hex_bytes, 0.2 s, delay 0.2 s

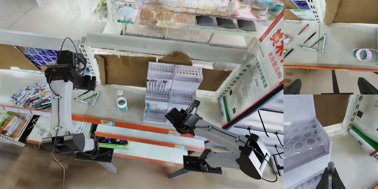R 309 767 387, 54 41 74, 82 -6 -57, 7. L -271 623 456, 4 89 45, 100 0 -9, 92. Camera 926, 2 84 54, 100 -2 0

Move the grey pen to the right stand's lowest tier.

7F77FA8017FD809806FCE800800800800800800000
